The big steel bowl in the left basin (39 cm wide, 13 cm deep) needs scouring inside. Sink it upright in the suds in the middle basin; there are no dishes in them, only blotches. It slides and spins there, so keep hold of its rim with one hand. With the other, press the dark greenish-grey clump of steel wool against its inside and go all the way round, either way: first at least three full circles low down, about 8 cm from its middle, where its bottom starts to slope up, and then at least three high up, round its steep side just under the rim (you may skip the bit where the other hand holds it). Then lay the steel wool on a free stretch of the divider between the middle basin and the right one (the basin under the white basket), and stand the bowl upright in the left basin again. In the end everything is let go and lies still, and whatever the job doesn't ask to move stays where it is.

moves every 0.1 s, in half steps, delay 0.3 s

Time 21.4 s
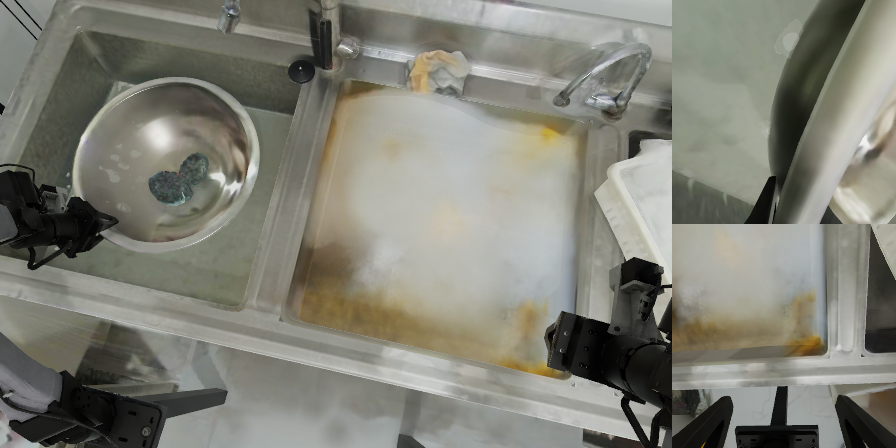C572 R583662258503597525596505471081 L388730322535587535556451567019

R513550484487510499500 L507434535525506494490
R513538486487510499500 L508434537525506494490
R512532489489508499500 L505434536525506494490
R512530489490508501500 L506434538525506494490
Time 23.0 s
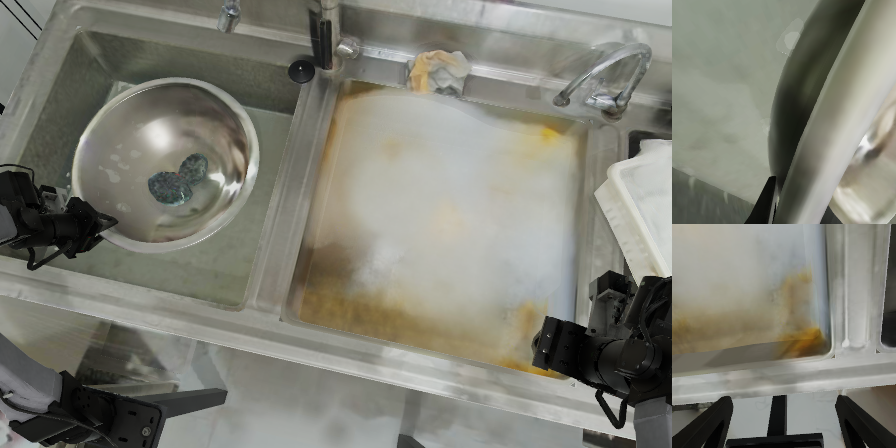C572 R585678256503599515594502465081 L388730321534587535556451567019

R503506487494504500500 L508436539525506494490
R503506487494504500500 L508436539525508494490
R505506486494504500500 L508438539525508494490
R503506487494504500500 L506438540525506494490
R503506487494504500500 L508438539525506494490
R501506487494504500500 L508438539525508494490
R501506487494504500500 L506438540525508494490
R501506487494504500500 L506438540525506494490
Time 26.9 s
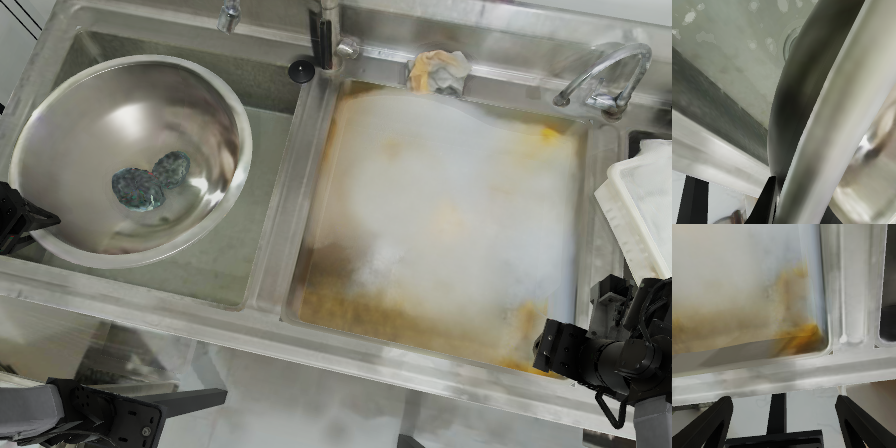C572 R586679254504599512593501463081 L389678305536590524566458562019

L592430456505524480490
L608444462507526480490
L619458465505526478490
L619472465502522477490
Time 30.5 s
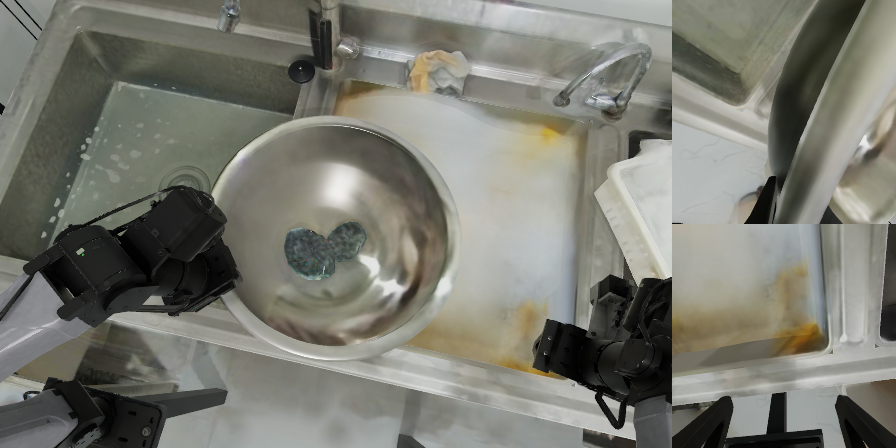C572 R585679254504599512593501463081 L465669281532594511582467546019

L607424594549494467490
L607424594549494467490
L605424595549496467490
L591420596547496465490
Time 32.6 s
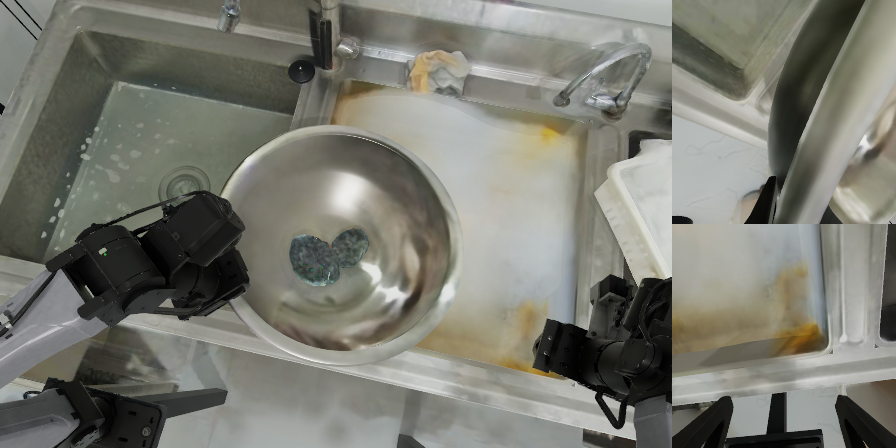C572 R586679254504599512593501463081 L467670278527596508584472547019

L534486528514502484490
L551484538518500481490
L600482559523498478490
L661482580530494472490
L717480599538490463490
L687470594540490461490
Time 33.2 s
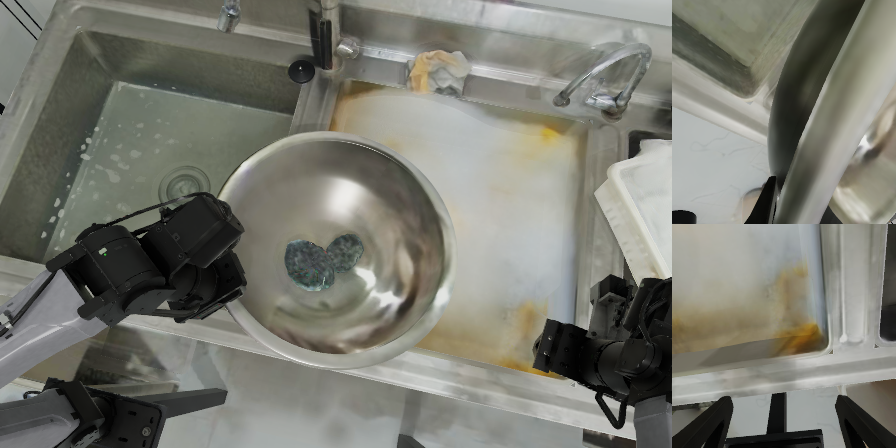C572 R586679254504599512593501463081 L466671278526596506584475548019

L681462594542486456490
L645450583539484459490
L613448578537484466490
L584450571535488468490
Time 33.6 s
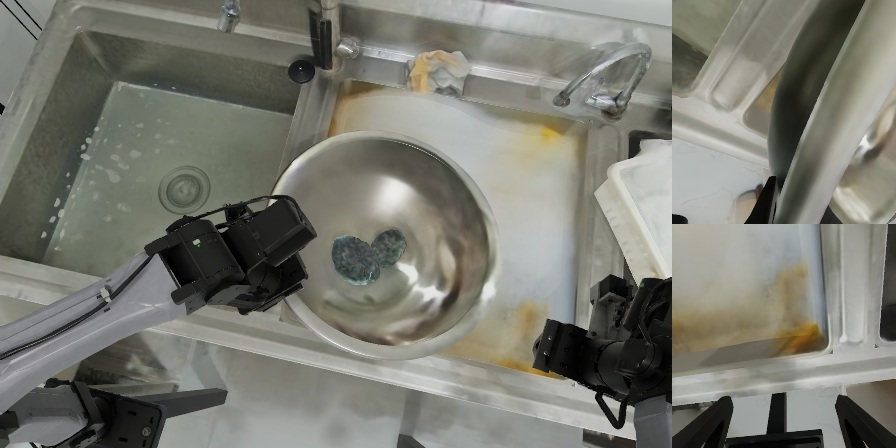C572 R586679254504599512593501463081 L485676281527596507584473547019

L562450565534490473490
L555450562533492475490
L555450560533492475490
L555450560535494475490
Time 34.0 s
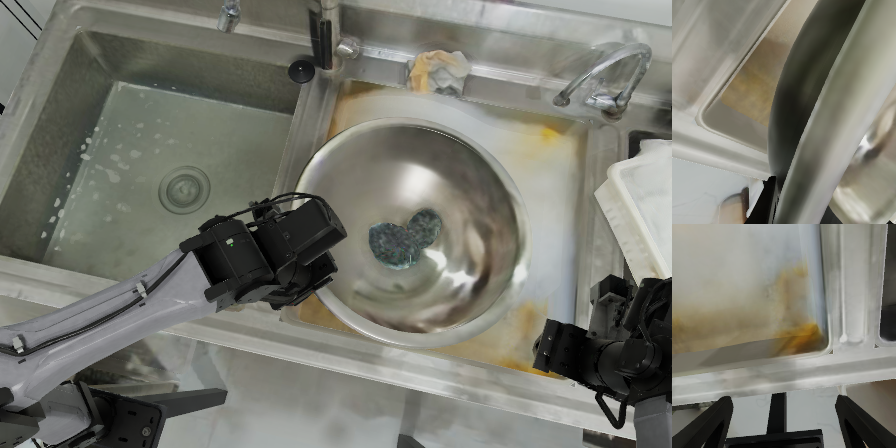C572 R586679254504599512593501463081 L496677284532594511580467550019

L557450560535494475490
L557450560535496475490
L557450560533496475490
L557450560533496475490
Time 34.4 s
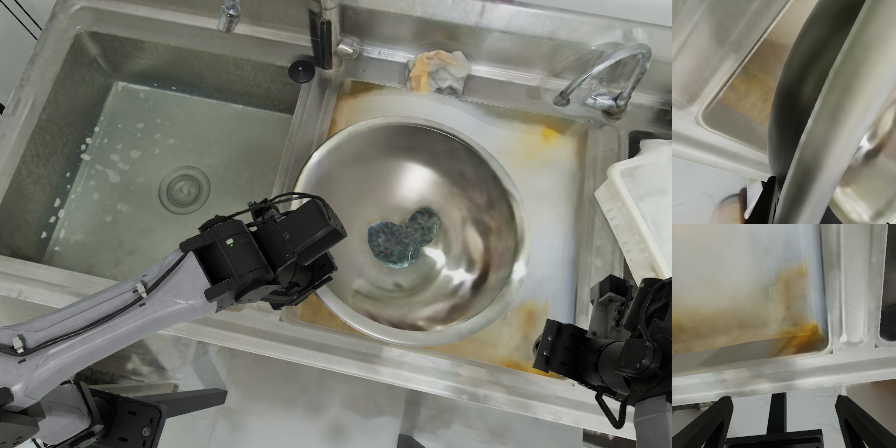C572 R586679254504599512593501463081 L496677284532594511579467551019

L571470566535492476490
L585492573536490478490
L601510581536488480490
L611518587538488480490
L615512592540486477490
L617502594542484471490
L620496599543482468490
L625494600545482466490
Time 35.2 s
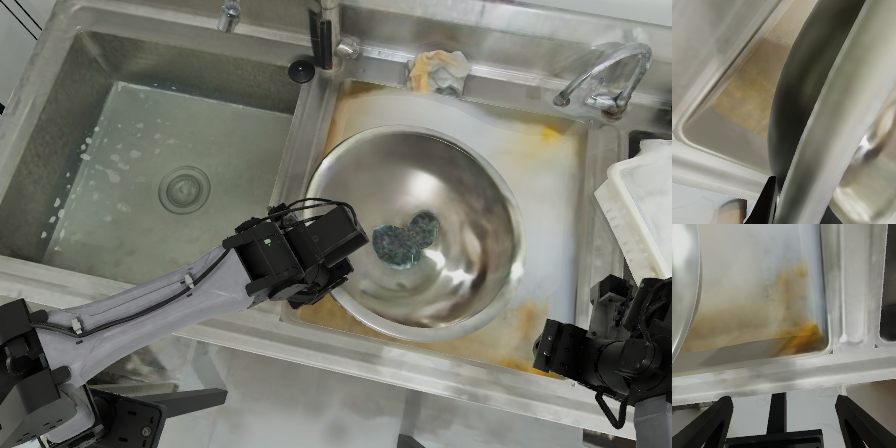C572 R586679254504599512593501463081 L501687286526596511580472553019

L622498599545482466490
L618504596543482466490
L605510589542482469490
L599516586542480471490
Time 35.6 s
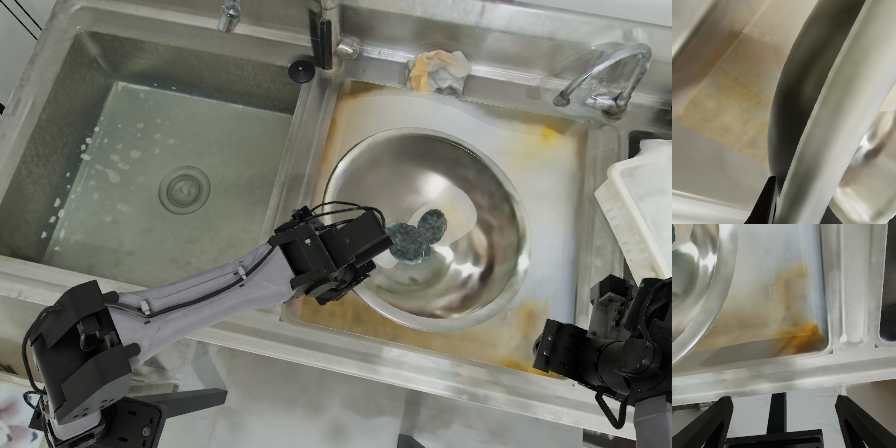C572 R586679254504599512593501463081 L510698290526596513578471555019

L589520580543480473490
L584522578543480473490
R489504523502502500500 L575520574542478471490
R479506547504502499500 L568520571544478470490
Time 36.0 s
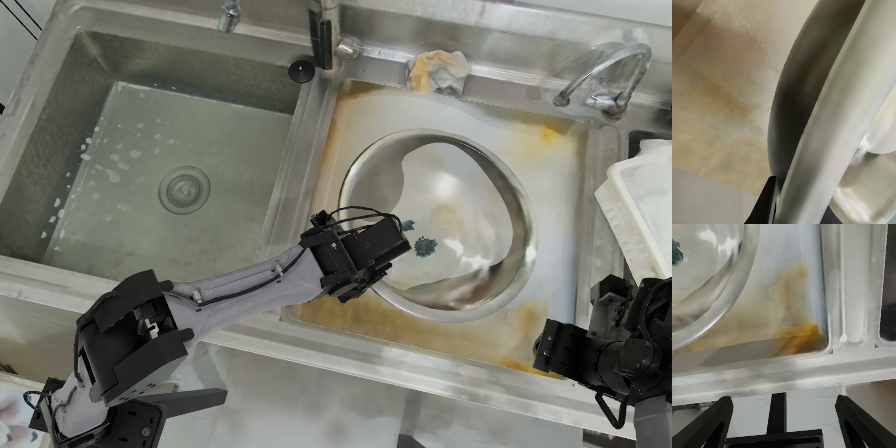C572 R586679254504599512593501463081 L517710292527595516576469558019

R470510570506504499500 L557514568543482473490
R468510583510506498500 L538524558541484481490
R473508589514510497500 L519530549536486489490
R474506593515512494500 L505536542533488493490
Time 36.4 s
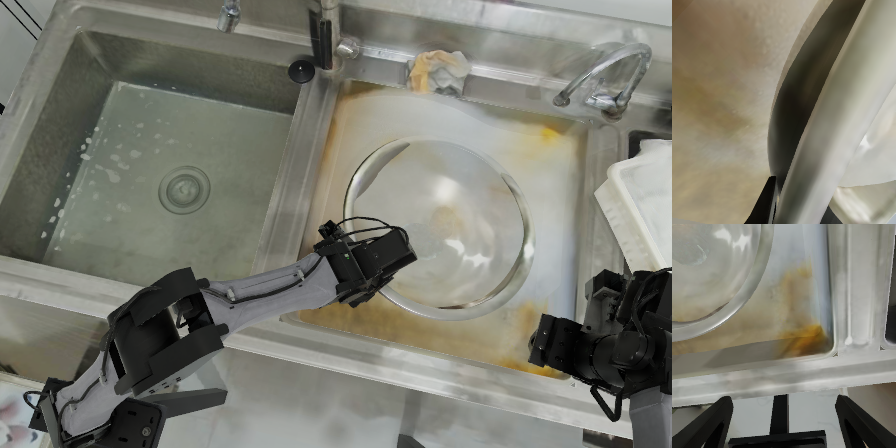C572 R584679256503599511593501463081 L520719293527595518573468560019

R475506595515512496500 L492546535530490496490
R473508596515512496500 L481556530527490501490
R474508593516512498500 L471564522524490506490
R472508594518512497500 L458572515521490511490
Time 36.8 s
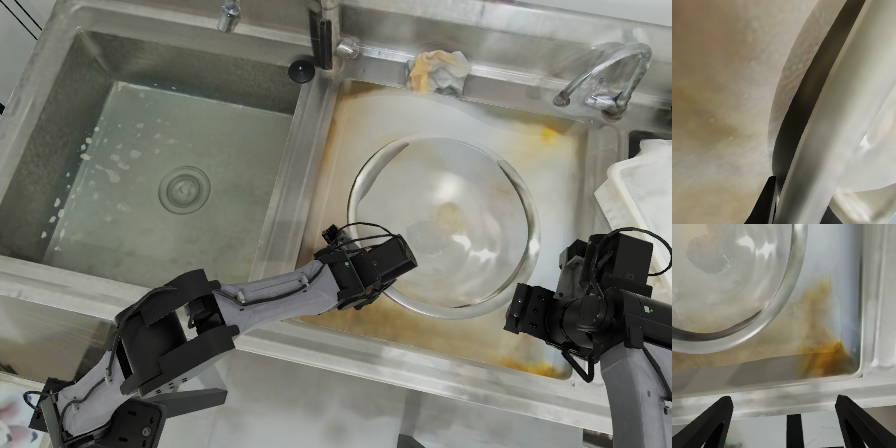C572 R577681269502599512593502464081 L523723293532592522570461560019

R472512594518512497500 L449580509519490516490
R472518594518512497500 L439590503515490519490
R476530591516512500500 L443580496511492520490
R479540588516510500500 L448570489507494519490
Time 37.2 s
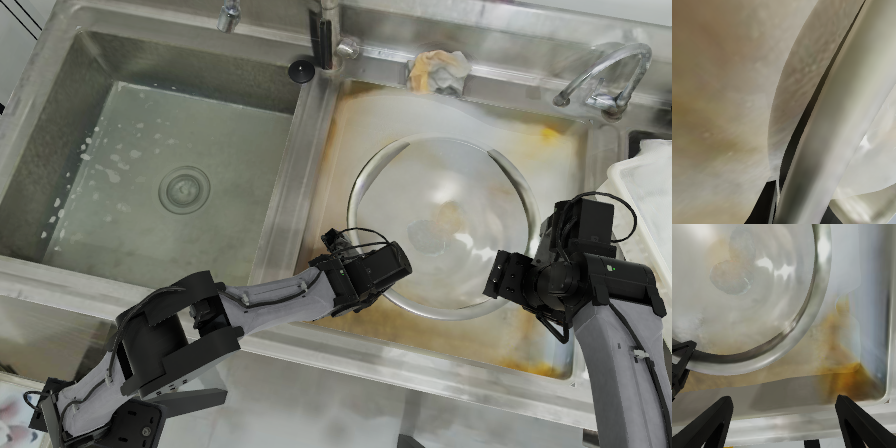C572 R572683281503599516592504461081 L524726293536590526568456558019

R486552582517510502500 L448568491507494521490
R487558578519508501500 L447566493505494521490
R488562575519508503500 L447564493505494521490
R486566574519508503500 L447564493505494521490
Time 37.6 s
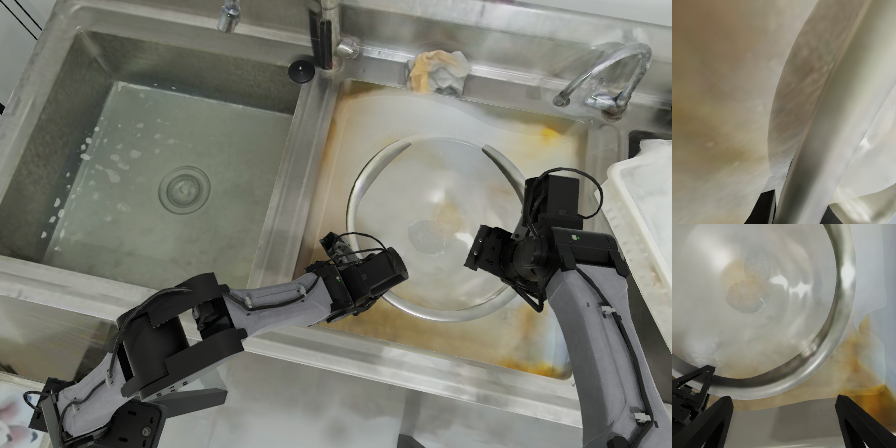C572 R568689292502598519591506458081 L523728293538588528567453558019

R483572570518506506500 L447564493505494521490
R480576567518506506500 L447564493505494521490
R478578566517504508500 L447564493506494523490
R475578564517504508500 L447562493506494523490
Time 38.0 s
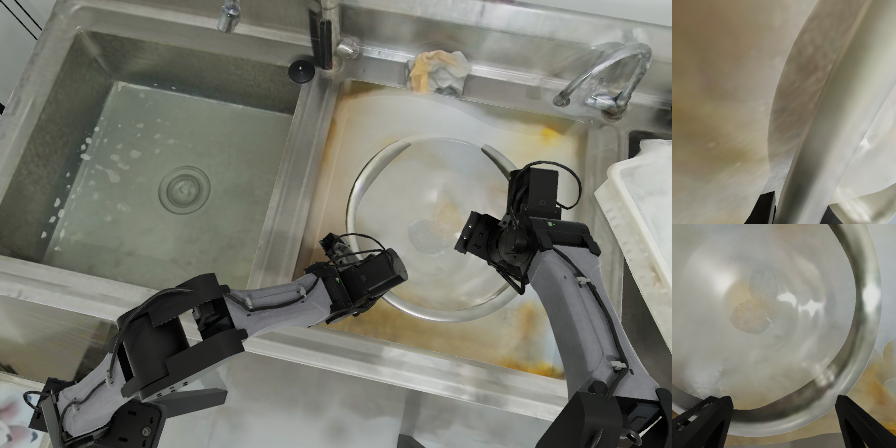C572 R568699301503597524589509455081 L523728293538588528567453558019

R477578562517504510500 L447562495506494523490
R475574564519504510500 L447564495506494523490
R478570566518504508500 L447562495506494523490
R478570566516502506500 L447562495506494523490
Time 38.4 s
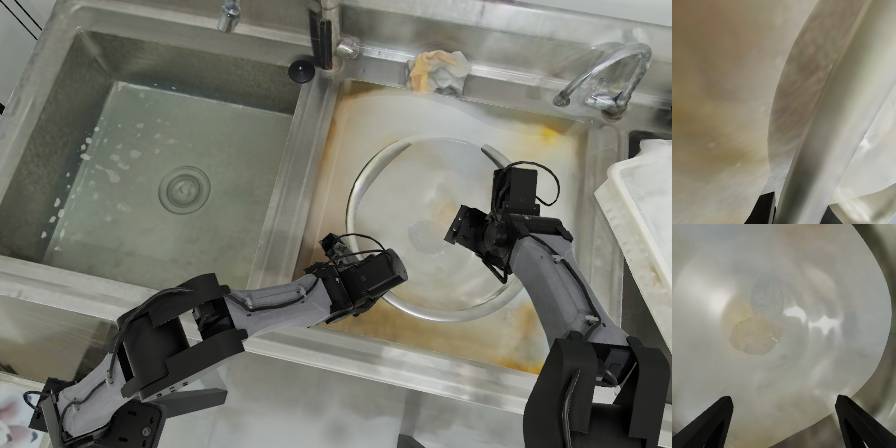C572 R567711308502596527588511453081 L523728293538588528566453558019

R480568565516500506500 L447562493506494523490
R482560558514500507500 L447564493506494523490
R483544548514500505500 L447564493506494523490
R483522537512500505500 L447562493506494523490
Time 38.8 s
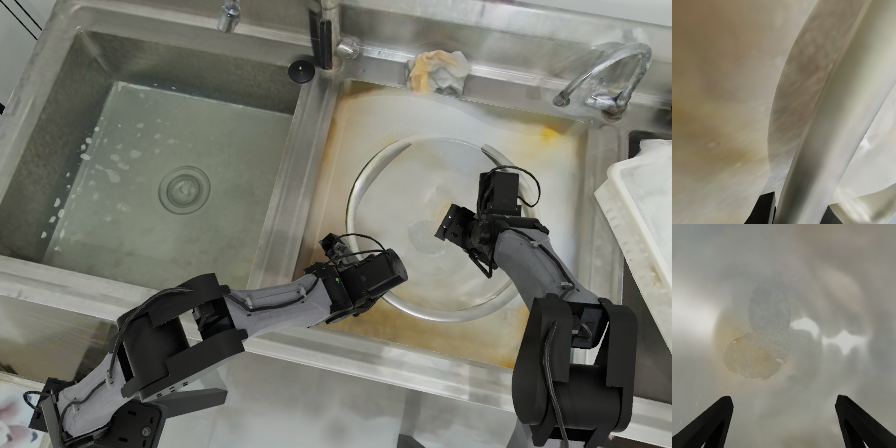C572 R566724314502596528587513452081 L523729293538588528566453558019

R483506529512498505500 L447562495506494523490
R484500525512498505500 L456552497507494519490
R483502521510498506500 L465544499508494515490
R484504517509498504500 L469540500507496513490
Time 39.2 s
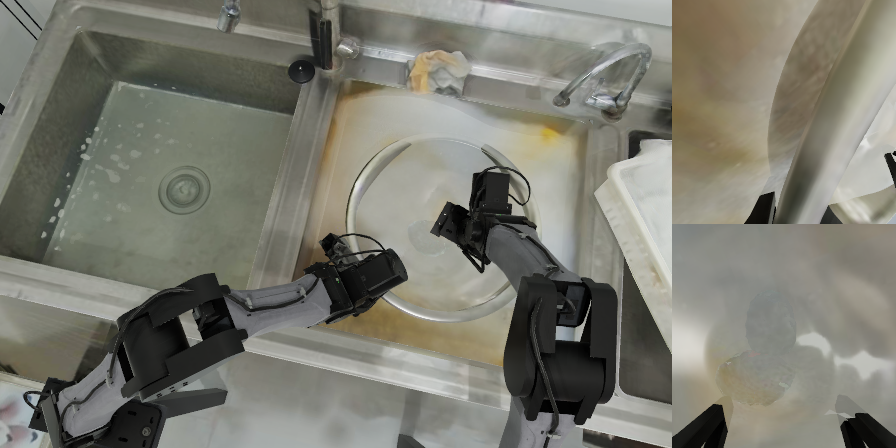C572 R566731318501595530586514452081 L523729293538588528567453558019

R483504515507498504500 L471538499507496513490
R483504515507498504500 L475534500509496510490
R483504513507498504500 L480530503508496508490
R483504513507498504500 L483526504508496506490
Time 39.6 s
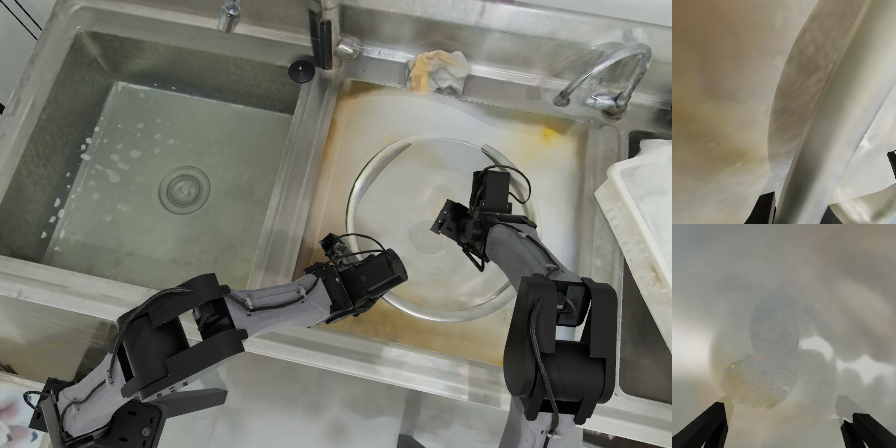C572 R566731319501595531586515452081 L523729293538588528566453558019

R483504515507498504500 L487522505509496504490
R483504513507498504500 L491518504509496502490
R483504513507498504500 L493516506509496502490
R483504513507498504500 L493516506509496502490
R485506512507498504500 L493516506509496502490
R483504513507498504500 L493516506509496502490
R485506508505498505500 L493516506509496502490
R487508505 L493516506509496502490
R488508503 L493514506509496502490
R488508503 L494512508509496502490
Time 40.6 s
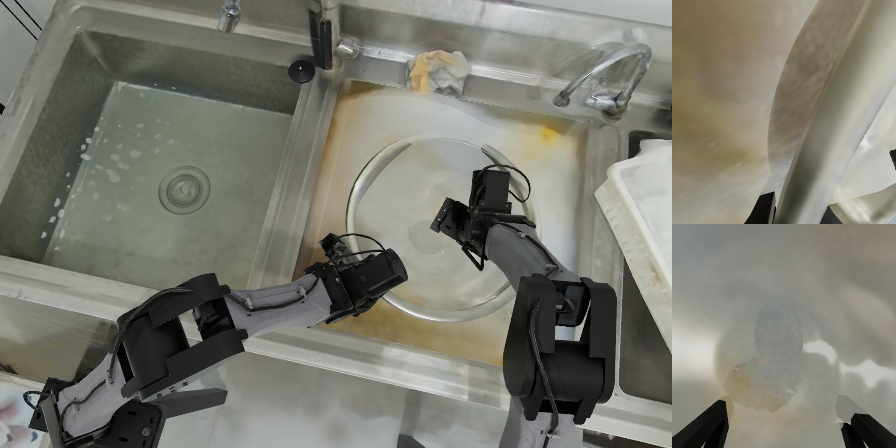C572 R565730320501594533587516453081 L523728293538588528566453558019

R488508503 L494510510507498502490
R488508503 L494510510507498502490
R488508503 L492510510507498502490
R488508503 L494510510507498502490
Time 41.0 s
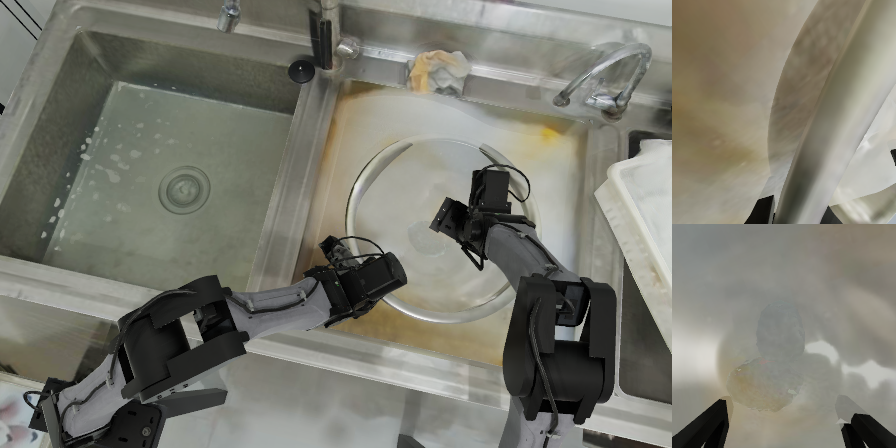C572 R565730321500594533587516453081 L524729292539588529566452558019

R490508502 L494508510507498502490
R493510498 L493508512507498504490
R497510495 L494508510507498504490
R499508494 L494508510507498504490
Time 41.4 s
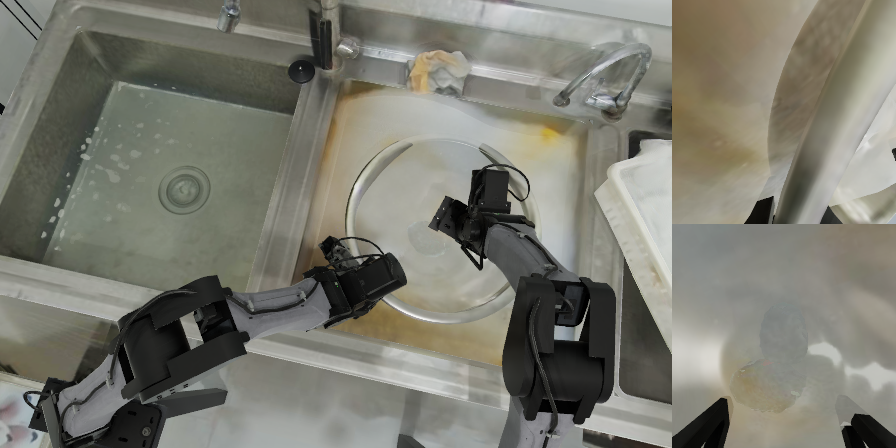C572 R564730321500594535587518453081 L524729292539587529566451558019

R499508494 L493508512507498502490
R498508492 L495508512507498504490
R500508492 L493508512507498504490
R500506494 L493508512507498504490
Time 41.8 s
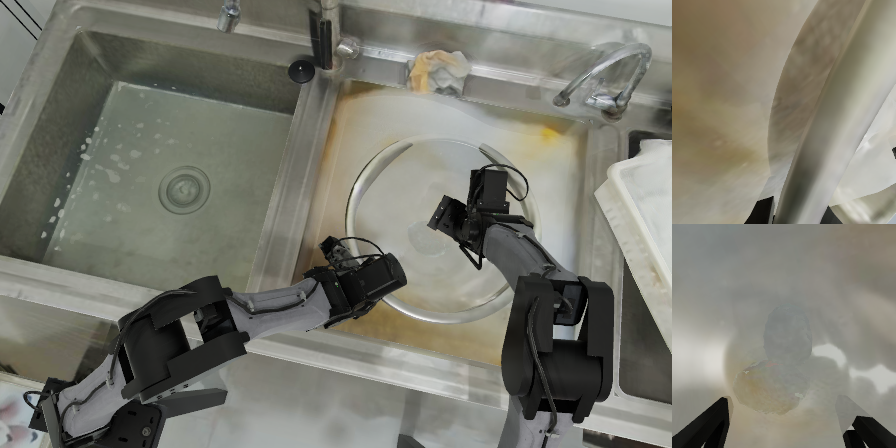C572 R564730322499593535587519454081 L524729292539587529566451558019

R500508492 L493508512507498504490
R500508492 L493508512507498504490
R500508492 L493508512507498504490
R500508492 L493508512505498503490
R500508492 L493506512505498503490
R500506494 L492506510
R499504496 L492506510
L492506510
L492506510
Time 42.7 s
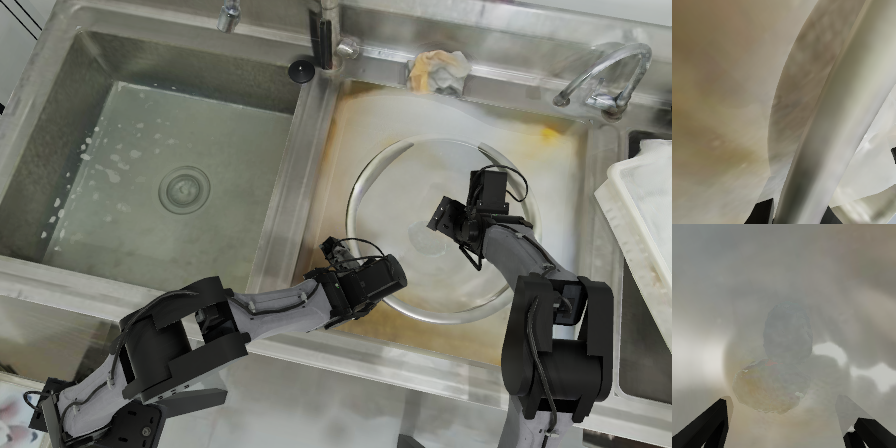C572 R564731321499594535587518454081 L524730292539587530566451557019

L492506510
R502524508504502499500 L492506510
R504544517510504498500 L492504510
R506562525514504497500 L492504510
R507566529515504496500 L492504510
R508552537515504496500 L490504511
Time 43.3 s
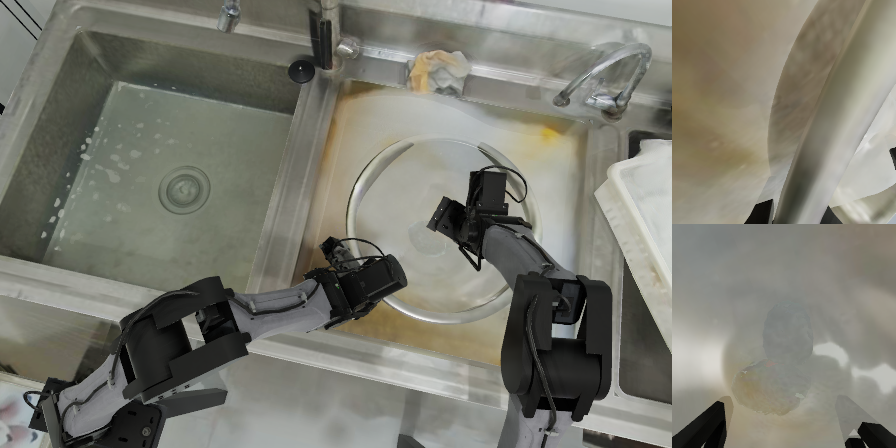C572 R564733322499593536586519453081 L524730292539587530565451557019

R509538543514504497500 L492504510
R508530547511502495500 L492504510
R511538543507502496500 L490504511
R511528526503502495500 L490504511
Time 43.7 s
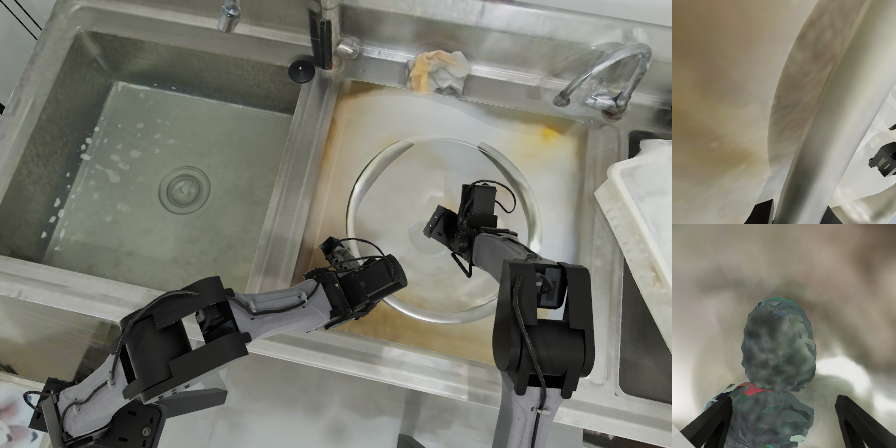C572 R563745323499592538586521453081 L524730292539587530565451557019

R510518514 L490504511503498505490
R500500500500500500500 L490504511503500505490
L490504511503500505490
L490504511503500505490
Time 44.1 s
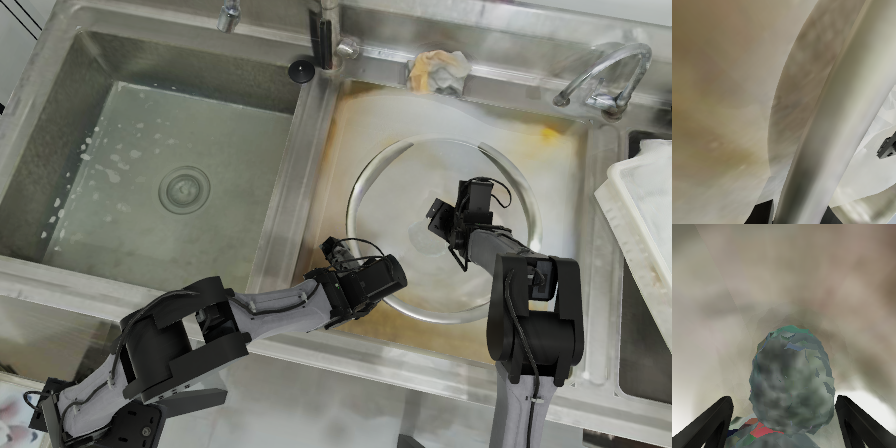C572 R564748329499590543586522454080 L524730292539587530565451558019

L490504511503500505490
R501502498500500500460 L490504511505500505490
R501502498500500500460 L492504508
R502502500500500500460 L492504508
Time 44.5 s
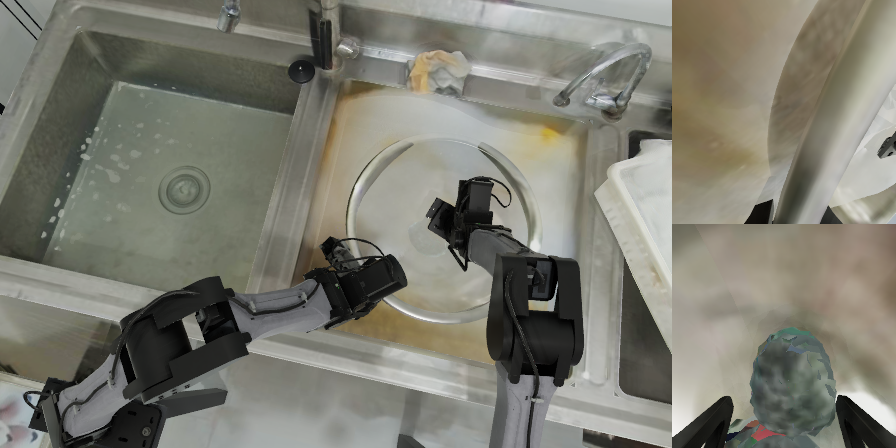C572 R564748329500590543586522454080 L524730292539587530565451558019

R503500503500500500460 L492504508
R505500503500500500460 L492504508
R505502503500500500460 L492504508
R505500503 L492504508
